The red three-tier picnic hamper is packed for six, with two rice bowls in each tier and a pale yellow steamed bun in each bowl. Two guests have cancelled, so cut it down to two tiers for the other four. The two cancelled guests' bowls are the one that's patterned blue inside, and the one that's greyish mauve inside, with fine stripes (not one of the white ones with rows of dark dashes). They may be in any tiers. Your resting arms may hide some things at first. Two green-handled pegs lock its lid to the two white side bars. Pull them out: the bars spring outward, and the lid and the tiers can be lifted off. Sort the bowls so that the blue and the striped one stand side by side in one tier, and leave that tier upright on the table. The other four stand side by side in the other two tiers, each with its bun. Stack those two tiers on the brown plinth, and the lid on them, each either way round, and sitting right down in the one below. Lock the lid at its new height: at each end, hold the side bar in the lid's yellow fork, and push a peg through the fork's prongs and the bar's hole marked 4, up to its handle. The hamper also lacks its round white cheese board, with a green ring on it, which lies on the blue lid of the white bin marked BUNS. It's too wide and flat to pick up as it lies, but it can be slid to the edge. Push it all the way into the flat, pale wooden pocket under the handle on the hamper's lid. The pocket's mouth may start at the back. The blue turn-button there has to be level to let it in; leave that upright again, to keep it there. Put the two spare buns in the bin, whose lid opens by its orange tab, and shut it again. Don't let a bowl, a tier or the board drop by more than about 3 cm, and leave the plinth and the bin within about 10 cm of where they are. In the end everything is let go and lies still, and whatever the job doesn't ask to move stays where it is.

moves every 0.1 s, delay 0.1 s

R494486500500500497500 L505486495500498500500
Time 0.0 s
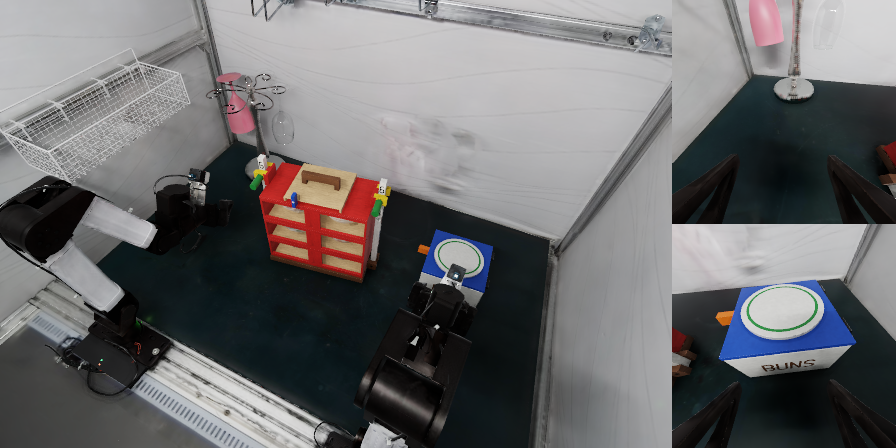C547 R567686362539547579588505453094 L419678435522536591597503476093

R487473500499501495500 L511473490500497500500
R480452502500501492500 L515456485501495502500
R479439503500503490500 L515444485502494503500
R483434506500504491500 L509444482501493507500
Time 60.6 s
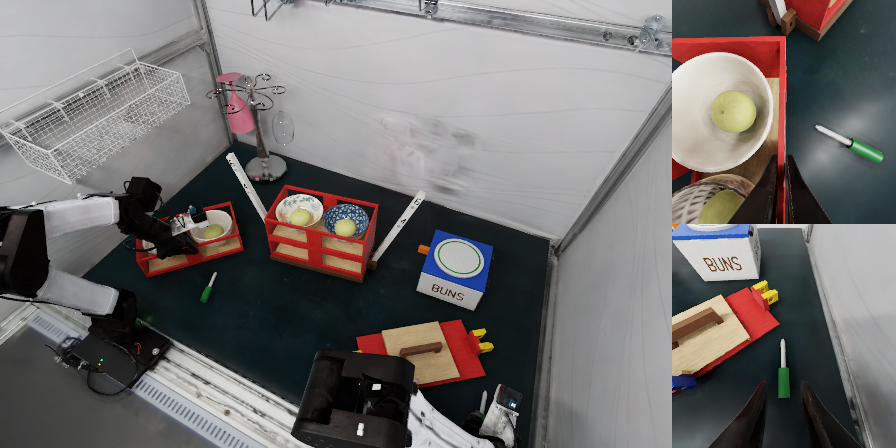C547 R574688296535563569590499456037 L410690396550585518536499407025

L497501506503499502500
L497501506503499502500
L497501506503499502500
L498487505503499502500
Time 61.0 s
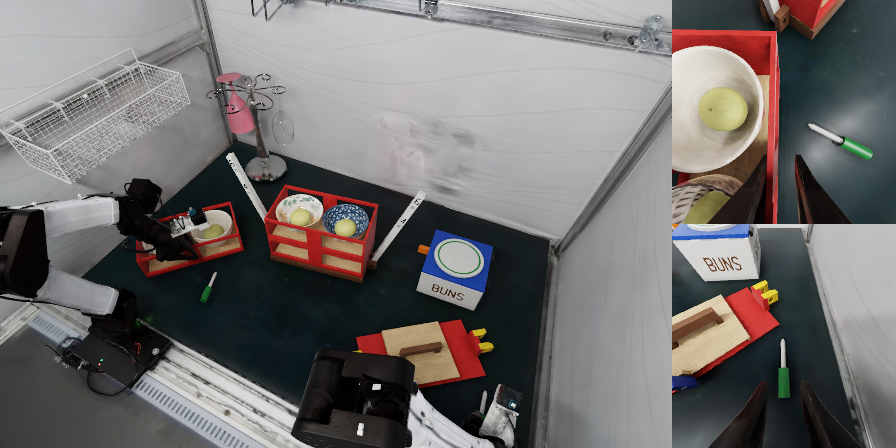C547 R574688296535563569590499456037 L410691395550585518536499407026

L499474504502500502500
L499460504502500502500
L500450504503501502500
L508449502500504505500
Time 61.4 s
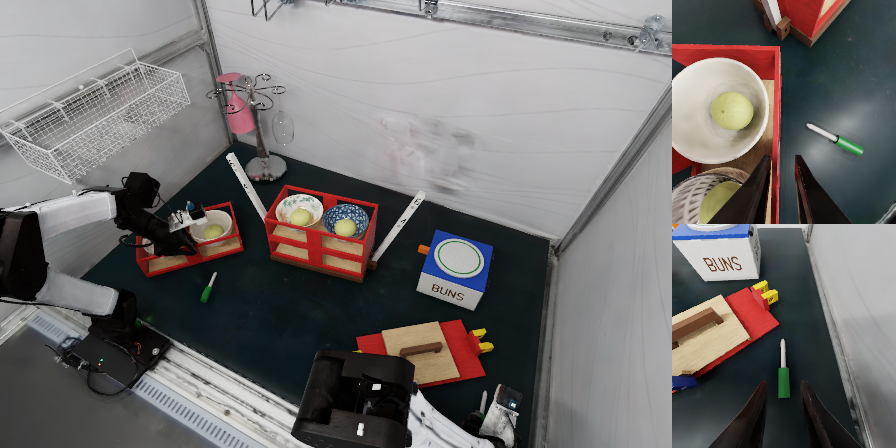C547 R574688296535563569590499456037 L410682397550585519536500407026

L515450500496507509500
L529453500492511511500
L537458501489513512500
L537469499489512510500
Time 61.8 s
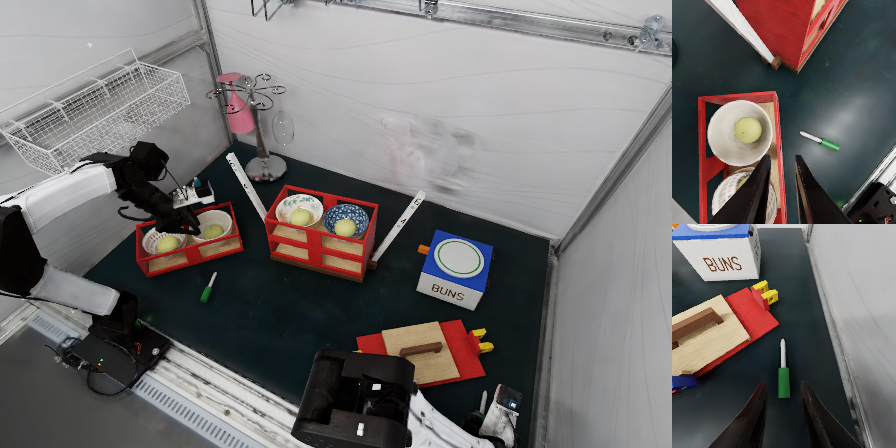C547 R574688296535563569590499456037 L421666399547588509523498403026

L534477498490510509500
L530481497491508508500
L532482497494509507500
L534483498496509505500
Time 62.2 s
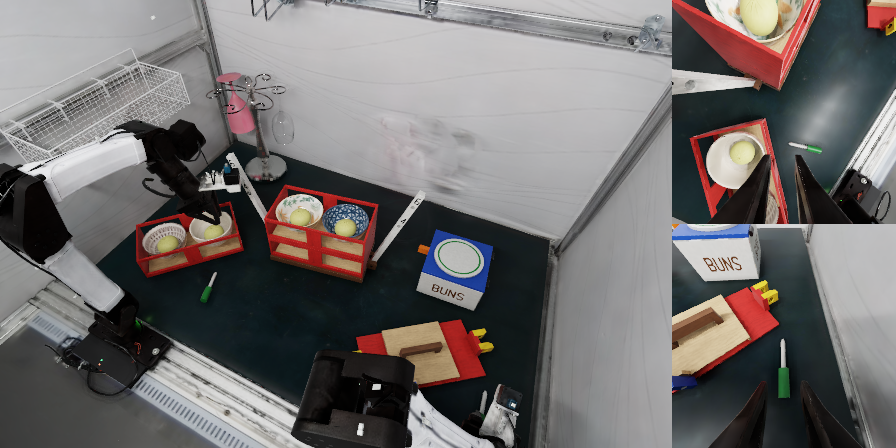C547 R574688296535563569590499456037 L434659399542590493510488401026

L535484497497510505500
L536486498499509504500
L538487498500509503500
L538489497501509502500
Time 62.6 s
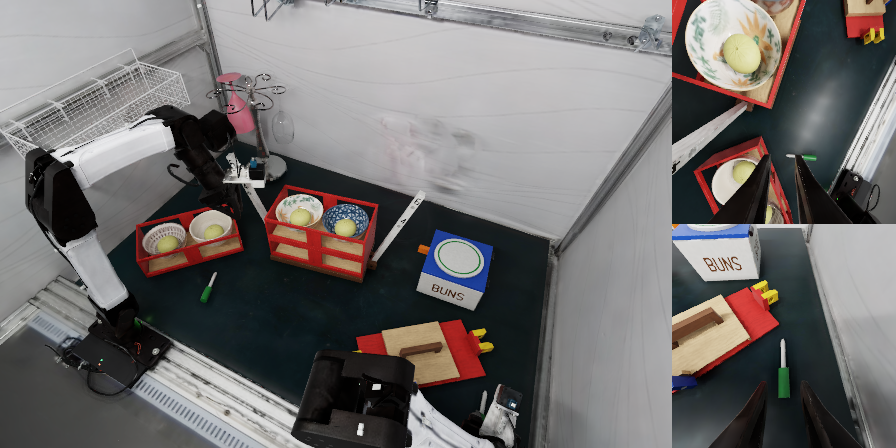C547 R574688296535563569590499456037 L448655398539591486498485401026

L540490497502509501500
L541492497504509500500
L541494497504508499500
L542495497505507497500
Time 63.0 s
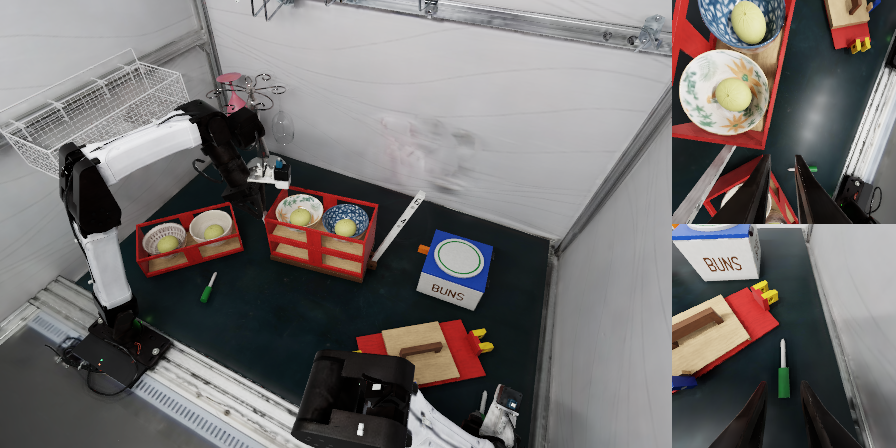C547 R574688296535563569590499456037 L462653396538591482487486402026

L543496499506506496500
L544497499506506494500
L544498500507506493500
L540500501507505492500
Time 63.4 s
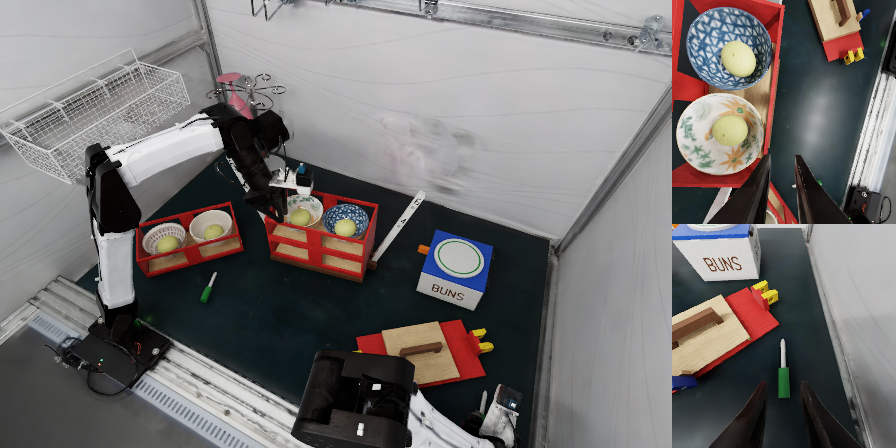C547 R574688296535563569590499456037 L474654393539590481479488403026

L536499502507504492500
L532498503507503492500
L529497505506503493500
L525497505506503493500
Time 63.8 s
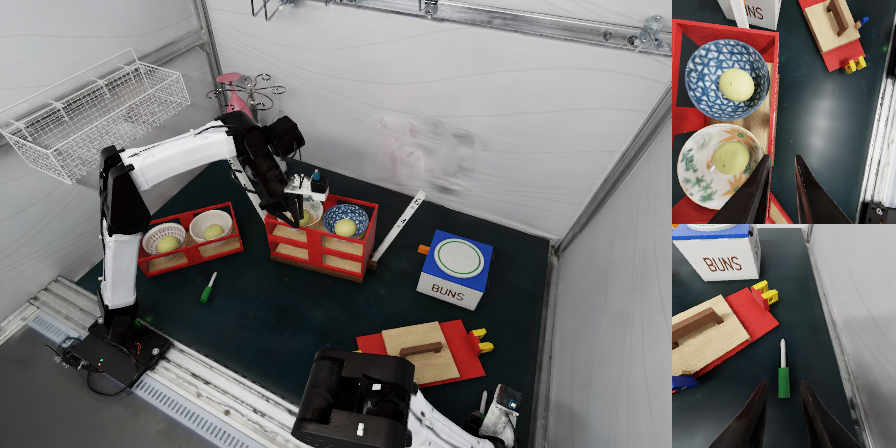C547 R574688296535563569590499456037 L482656391542589482475492404026

L522498505505502494500
L519499504505502494500
L518500503505502495500
L517502503504503495500
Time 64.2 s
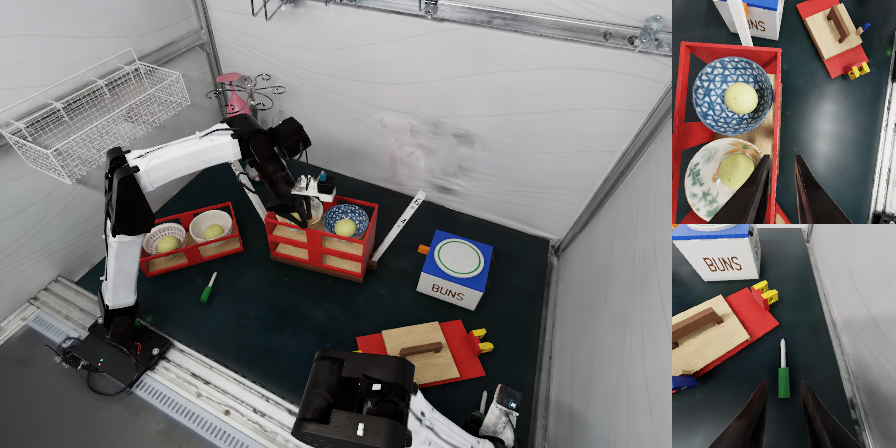C547 R574688296535563569590499456038 L486656392546587483473496404026

L516505502504503496500
L514505503504502497500
L511504502503502497500
L509503502503502498500
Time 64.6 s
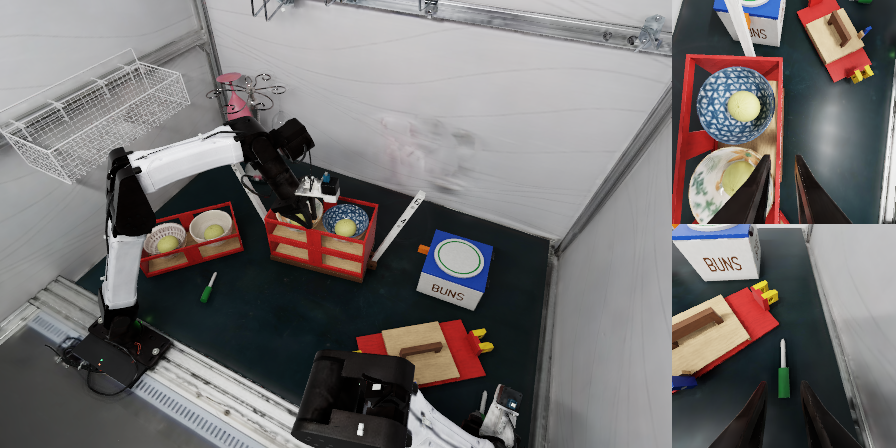C547 R574688296535563569590499456037 L489656391548587484471498404026

L507503503
L507502503
L507502503
L506502502
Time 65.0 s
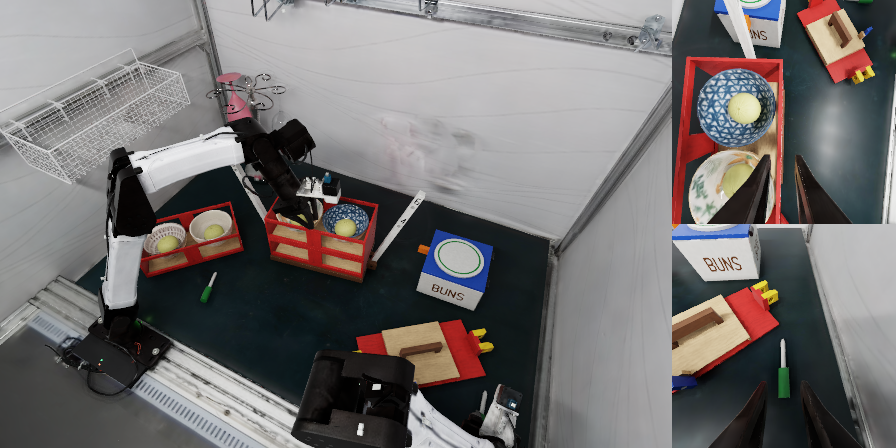C547 R574688296535563569590499456038 L489657392548586484471499404026

L504500502
L502498502
L501498502
L500498502
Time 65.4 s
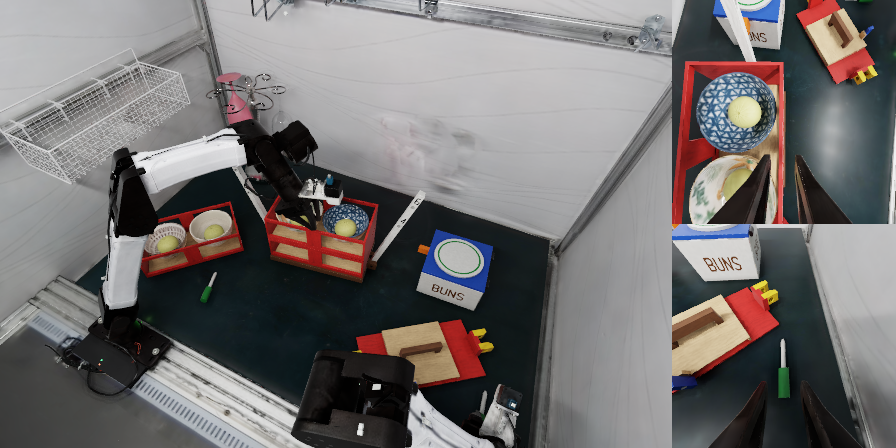C547 R574688296535563569590499456038 L490657392548586484470500405026

L500498502
L500498502
L500498502
hold
hold
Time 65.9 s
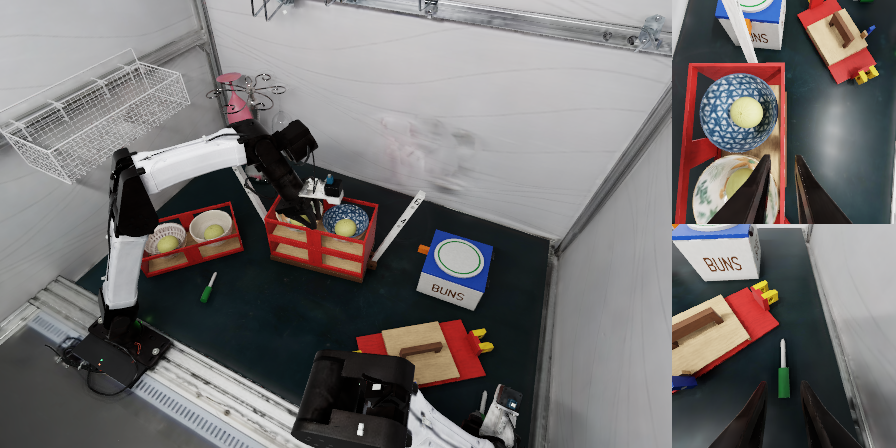C547 R574688296535563569590499456038 L491657392549586485470501405026

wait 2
L499506500
L500512500
L500517500
L499521500
L500520500
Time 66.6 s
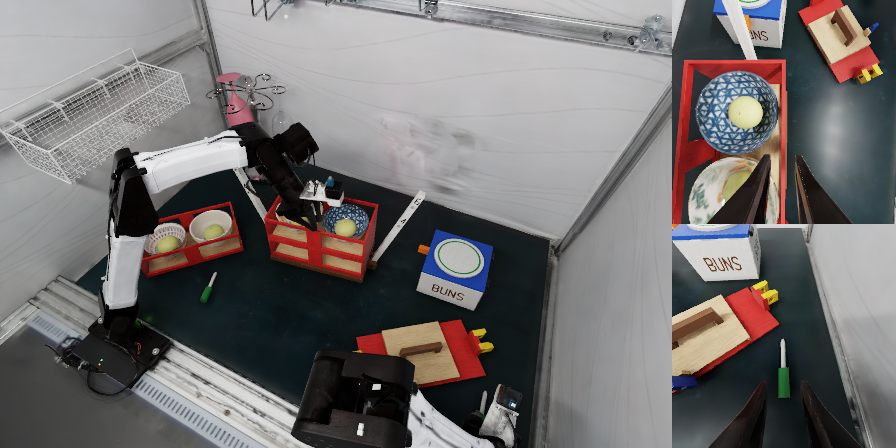C547 R574688296535563569590499456038 L491662392548587485470500405026

L501518500
L501516501
L501515501501499499500
L501513501
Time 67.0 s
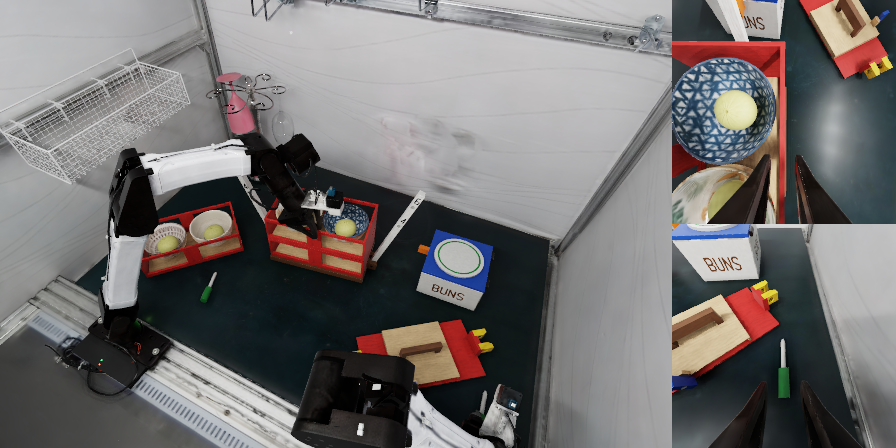C547 R574688296535563569590499456038 L491667392547587485470499405026

L501512500
L500508500
L500504499
hold
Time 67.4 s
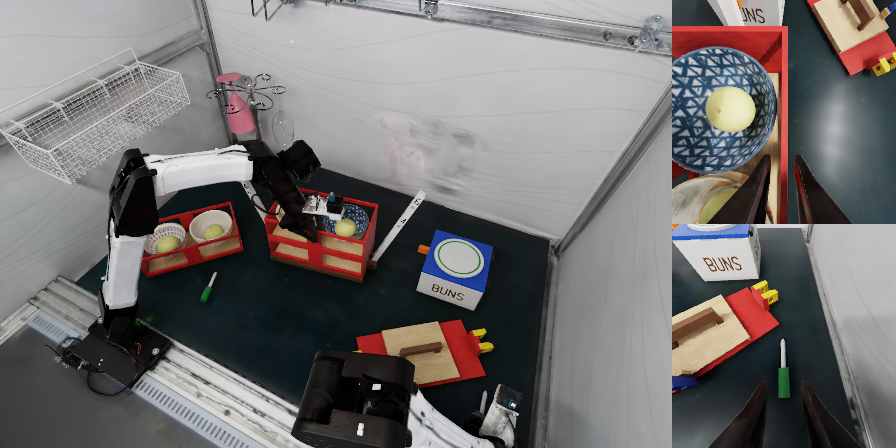C547 R574688296535563569590499456038 L491670393547587485470500405026

L499501498
L498501498499499500474
L498501497499499500474
L498500497499499500491
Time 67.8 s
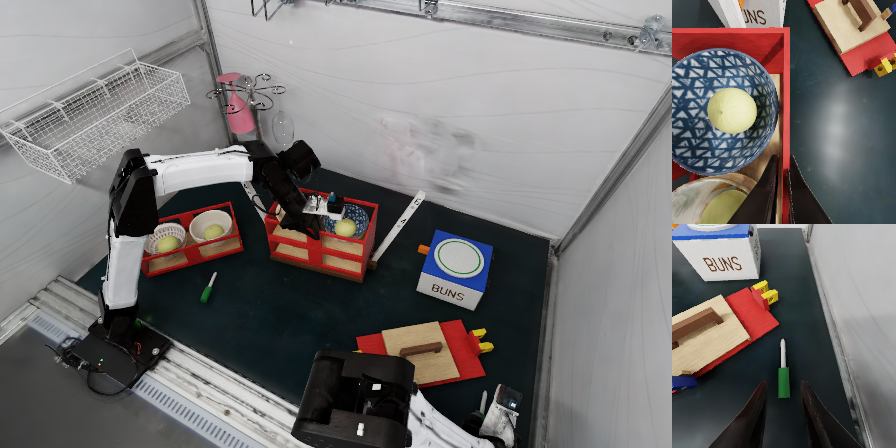C547 R574688296535563569590499456038 L491670392548587485470500405004

L498500499
hold
hold
L498490499
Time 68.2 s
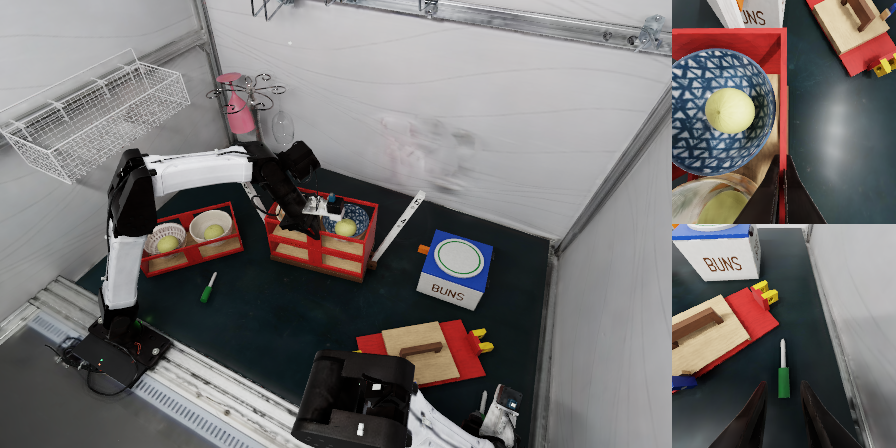C547 R574688296535563569590499456038 L491670392548586486470501405005

L498481499
L498472499
L499463500
L500464501
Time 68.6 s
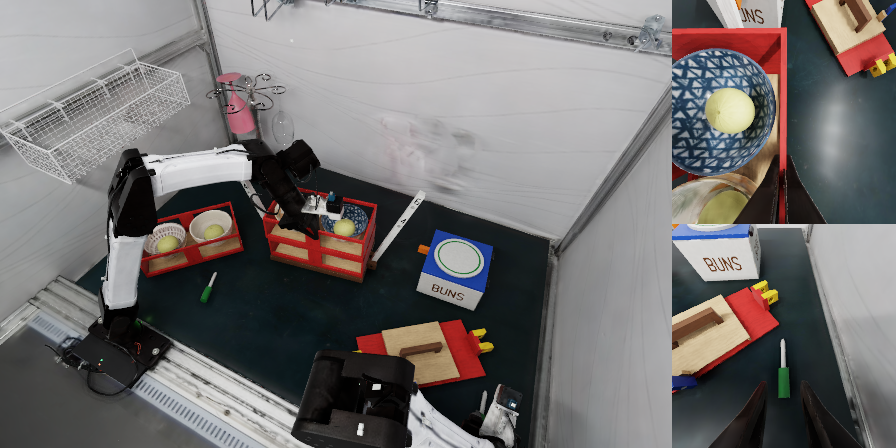C547 R574688296535563569590499456038 L490668391545588484472497404005

L504465503503501496496
L509467506505502493496
L512469508506503491496
L515471509507503490496
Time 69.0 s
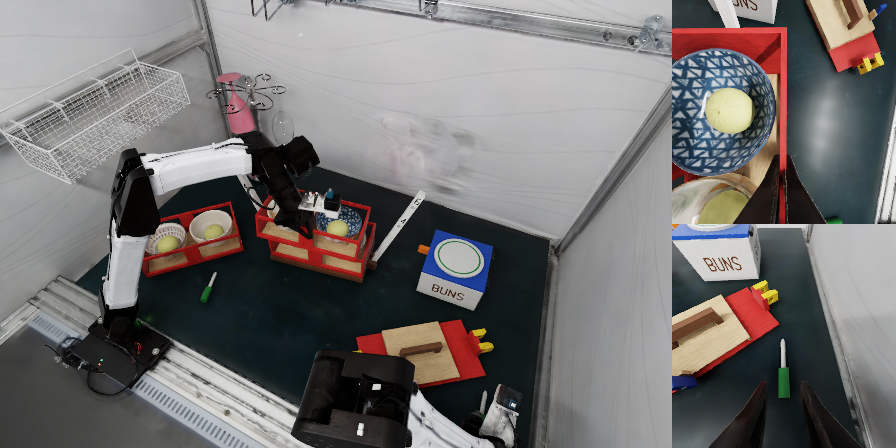C547 R574688296535563569590499456038 L487666390540590481473492404005

L515472509507503489496
L516472509507503489496
L516472509507503489496
L515473509507503489496
L514477508506503490496
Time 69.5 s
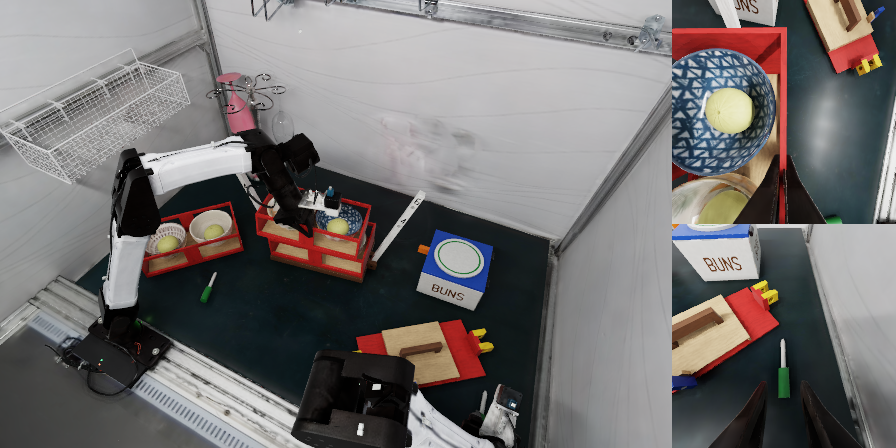C547 R574688296535563569590499456038 L489663391543589483472495404005

L510484506505502493496
L507489504503501495496
L504493502502501496496
L503495501
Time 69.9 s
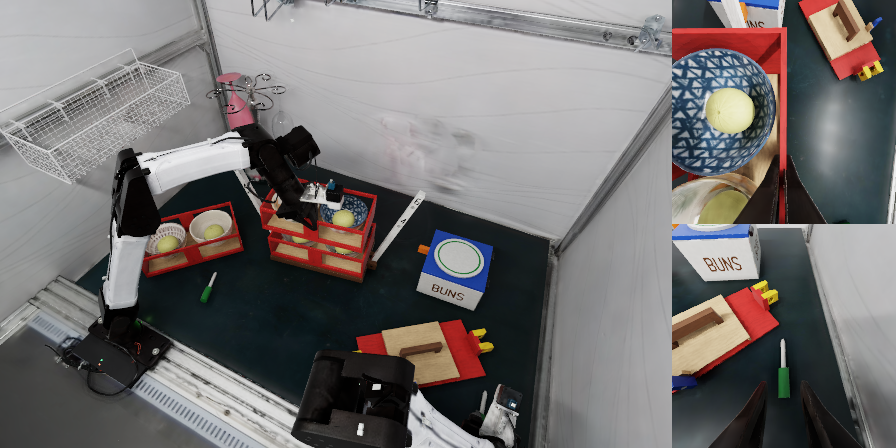C547 R574688296535563569590499456038 L490661392546588485471499404005

L502496501
L501496500
L500497499
L499497499
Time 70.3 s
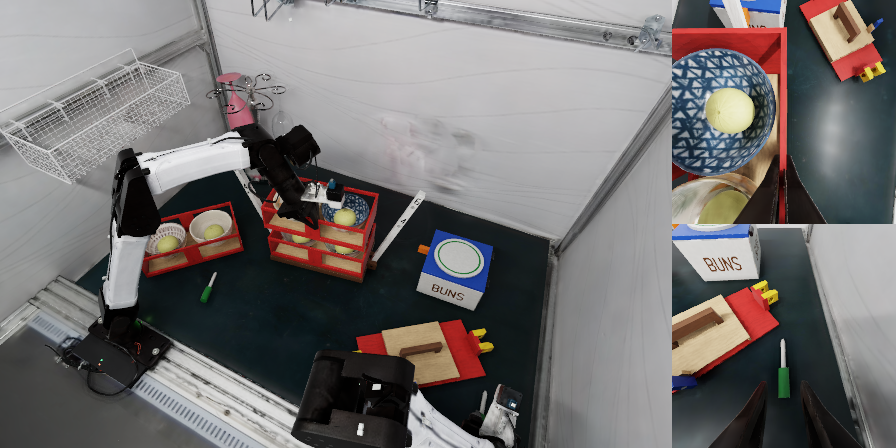C547 R574688296535563569590499456038 L491660392547587486470500404005

L499497499
L499497498
L499498498
L494494484
L490491471499501500496
L490491471
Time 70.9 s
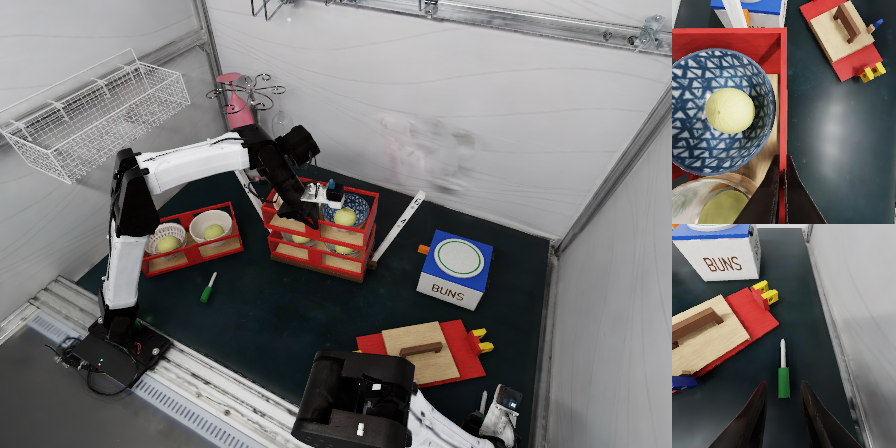C547 R574688296535563569590499456038 L489660389547587485469500405005

L489491465
L487495464500500500496
L482500460499500501496
L487502472
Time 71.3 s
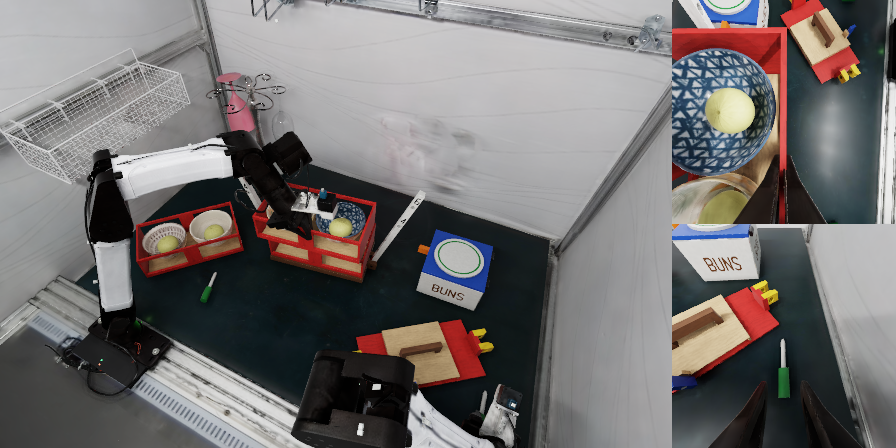C547 R574688296535563569590499456038 L485657377548586482466499406005

L489502475
L489503475
L484505468501498501496
L487504475
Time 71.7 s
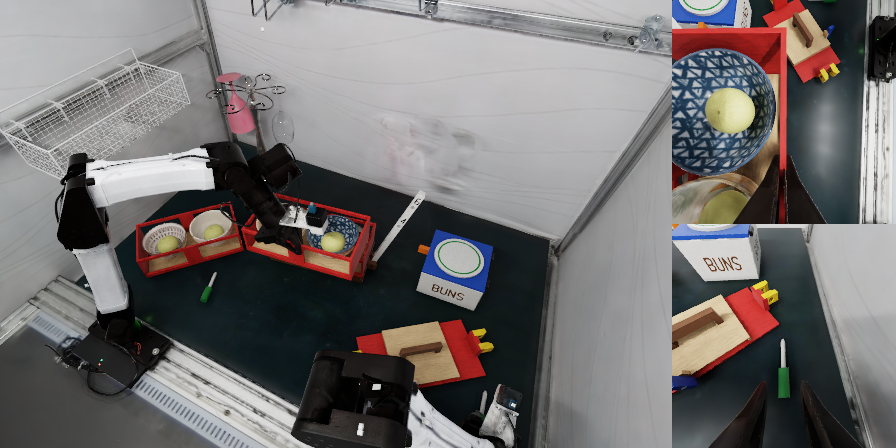C547 R574688296535563569590499456038 L480657365547586480464498407005

L489507476501497501496
L489513477502495501496
L484519472502494502496
L485528473501493502496
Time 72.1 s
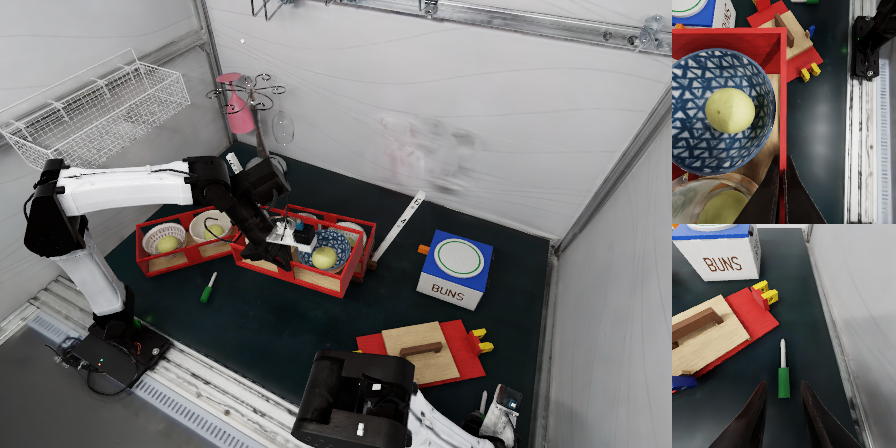C547 R574688296535563569590499456038 L476658356548585480464498407005

L490535479502492501496
L495540488503491500496
L501545496504492500496
L505545501504493499496
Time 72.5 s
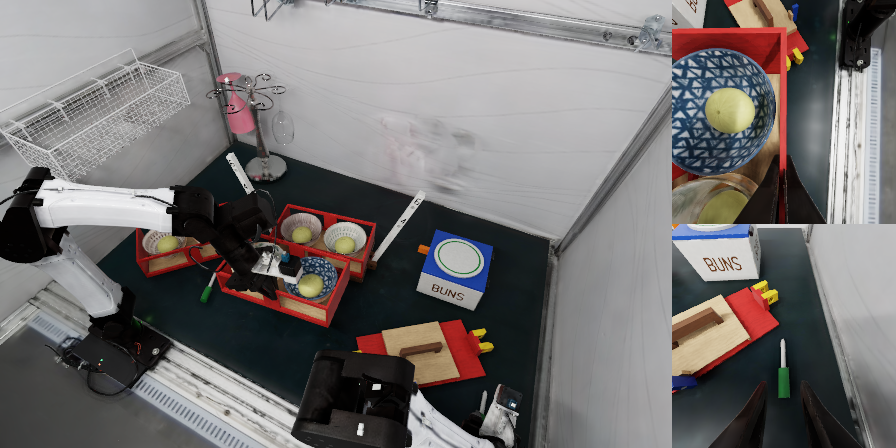C547 R574688296535563569590499456038 L470670346546586479465495406005

L508538504504495498496
L509534507505495497496
L510530507505496497496
L509530508505496499496
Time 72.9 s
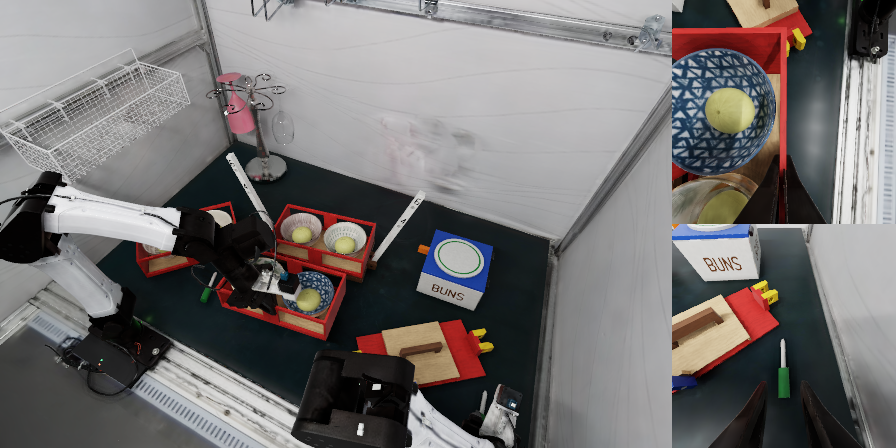C547 R574688296535563569590499456038 L469679345548585480467496406005

L508525508504497500496
L507525508504497502496
L505527507504497503496
L503529507504497503496
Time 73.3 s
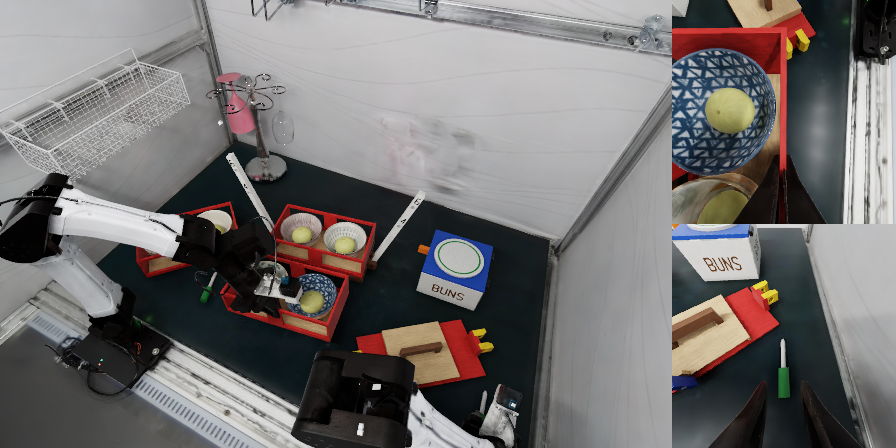C547 R574688296535563569590499456038 L471682346551584480467498406005

L501529507504497504496
L500528506503497504496
L501527507503497504496
L502527507504497504496
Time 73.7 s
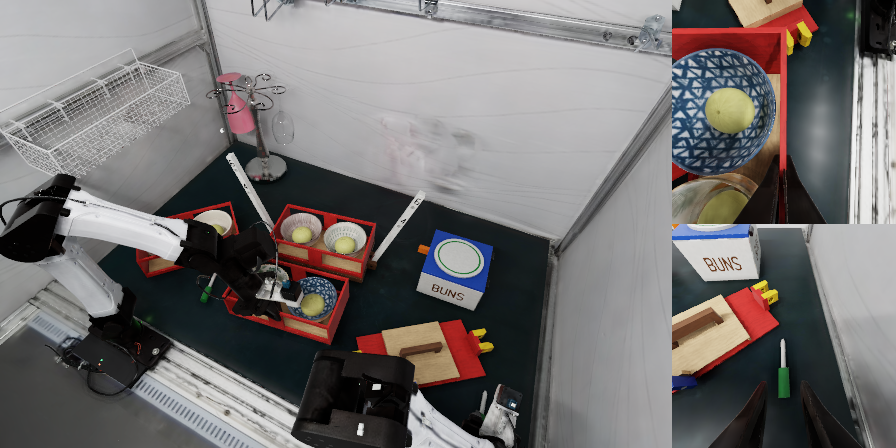C547 R574688296535563569590499456038 L471685346551584480467498406005

L501525507504497504496
L501522507504497504496
L500520507504497504496
L500519507504497504496
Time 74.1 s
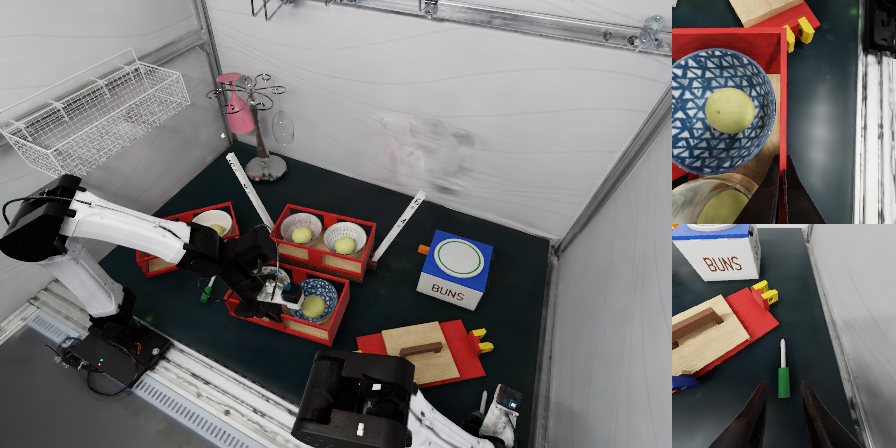C547 R574688296535563569590499456038 L472687346552583480467498406005

L499519507503497505496
L499520506503497505496
L498518505503497505496
L497511504502497503496
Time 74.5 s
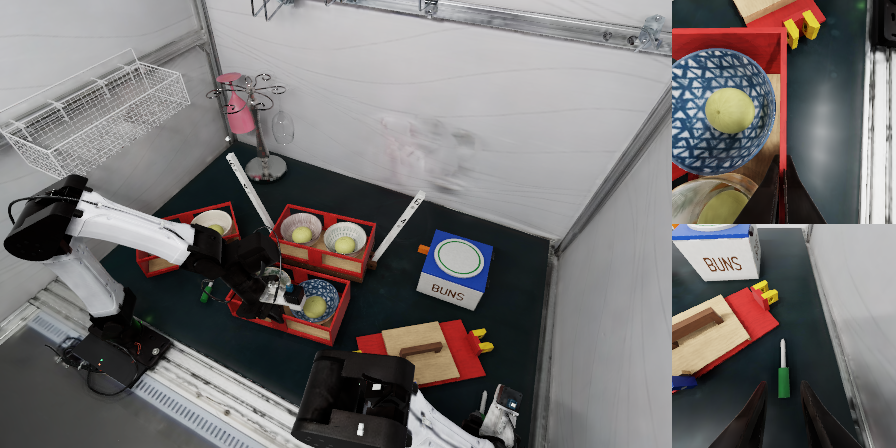C547 R574688296535563569590499456038 L472690347550585483468500405005

L497506502501498502496
L497505501
L496504500
L496504500
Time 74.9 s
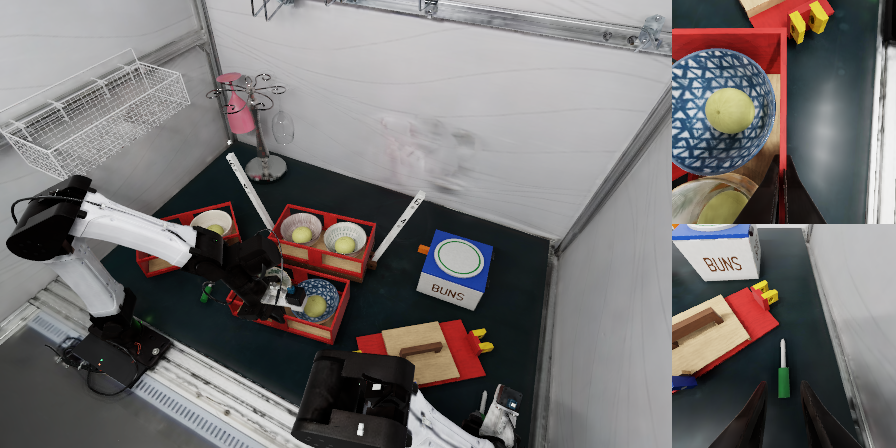C547 R574688296535563569590499456038 L472690347550585485469501405005

L496504499
L496504499
L496504499
L496504499
L496504499
L496504499
L496504499
L496504499
L496504499
L496503499
L497503499
L497503499
L497503499
L497503499
L497503499499500502522
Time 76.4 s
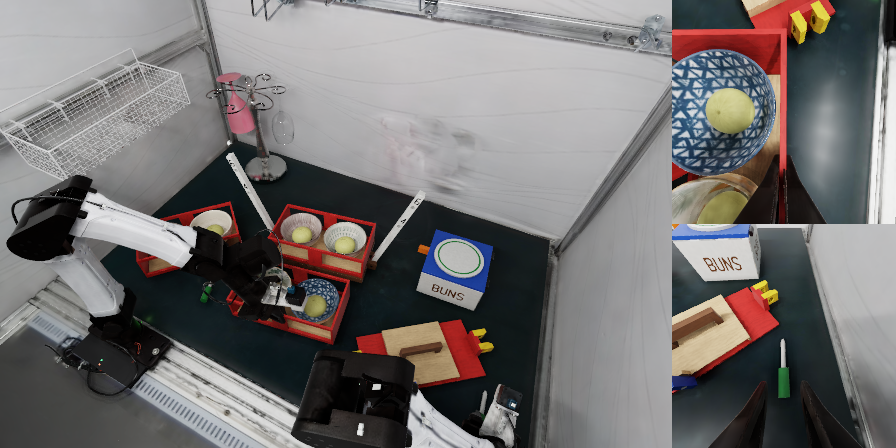C547 R574688296535563569590499456038 L472691347551585485469501405005

L497502499499500502522
L497501500499500501517
L497501500
L498501499
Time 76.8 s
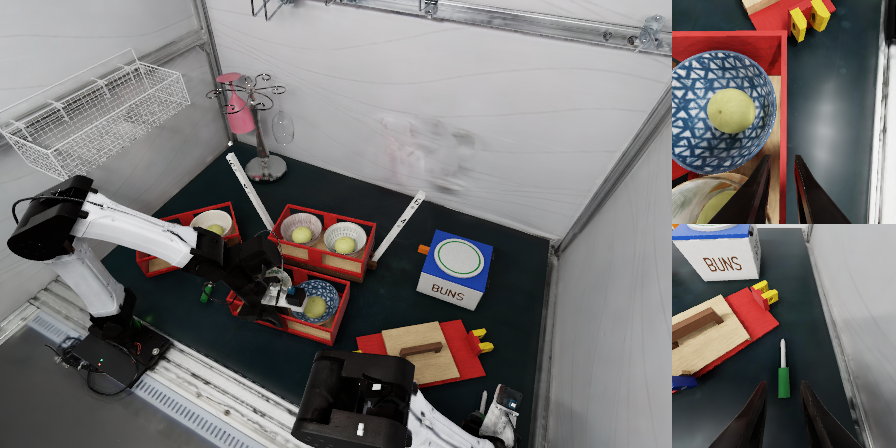C547 R574688296534563569590500456038 L472691347550585485469501405026

L498501498
R492496511497498505500 L498501498
R483491523494496509500 L498501499
R485491521495497509500 L498501499
R483490519494500511500 L498500499
R481492519492502514500 L499500498
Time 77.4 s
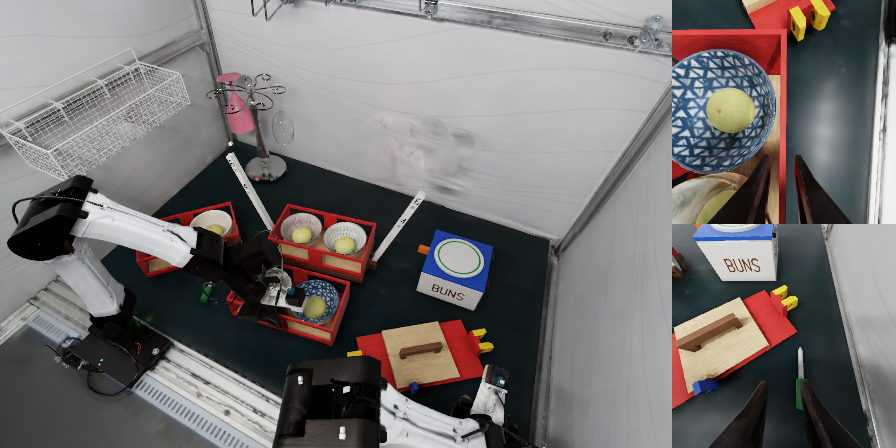C547 R569686303526568569592503462038 L472691347550585485469501405026

R474490527490500515500
R482491517492503511500
R482493513492506511500
R479494513491507512500
